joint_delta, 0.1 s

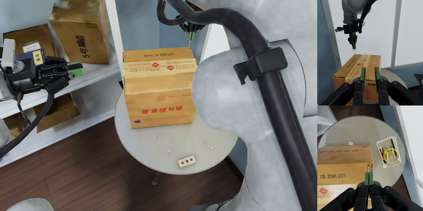R joints 39 16 -45 -96 12 108 -4, 625 -240 333, 1 -1 -100, -5 -100 0, 4. L joints -68 -72 82 -143 -25 128 104, 452 155 399, 13 -99 0, -99 -13 0, 24. Camera 8 2 838, 54 -11 -84, -18 -98 1

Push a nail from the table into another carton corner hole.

R503498500495499504501496 L499502500500500501499501
